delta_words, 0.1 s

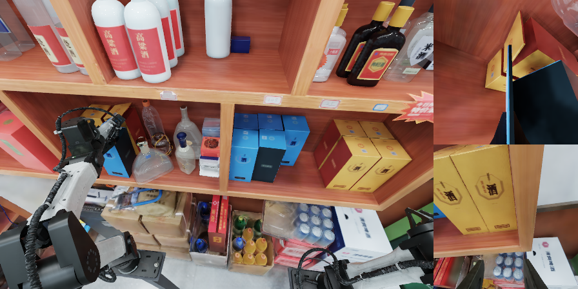R 630 584 246, 6 33 94, 98 16 -11, 42. L -425 468 505, -33 32 89, 56 83 -9, 4. Camera 734, 0 73 68, 100 0 0

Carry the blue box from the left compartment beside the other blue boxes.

R right 0 open 1 L left 3 up 31 near 2 tipaway 4 tipleft 3 close 4
